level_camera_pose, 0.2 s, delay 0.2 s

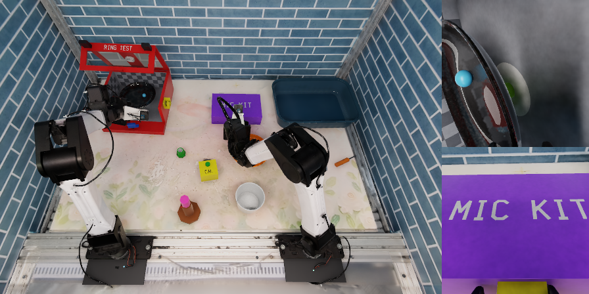R 69 790 596, 0 37 93, 100 0 0, 41. L -365 763 640, 16 66 74, -15 76 -64, 31. Camera 833, 1 86 51, 100 -1 0
R517697399500537593600500500041 L409691410516566574485576436031

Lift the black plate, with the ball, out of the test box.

R517698399501537593600500499032 L409691410516566574485575436030
